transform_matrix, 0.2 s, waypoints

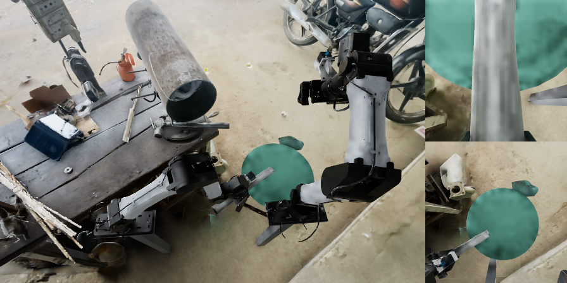R 274 -354 301, 45 2 -89, -1 -100 -3, 95. L 156 -156 -168, 32 -56 -77, -86 -50 1, 37. Camera -194 -8 848, 52 -2 -85, -7 -100 -2
right matrix: 0.895 -0.010 0.447 0.274 -0.023 -0.999 0.024 -0.354 0.446 -0.032 -0.894 0.301; gripper: 0.095
left matrix: 0.390 -0.863 0.320 0.156 -0.661 -0.504 -0.556 -0.156 0.641 0.005 -0.767 -0.168; gripper: 0.037

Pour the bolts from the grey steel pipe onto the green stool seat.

left matrix: 0.387 -0.871 0.302 0.154 -0.689 -0.491 -0.533 -0.145 0.613 -0.003 -0.790 -0.182; gripper: 0.000
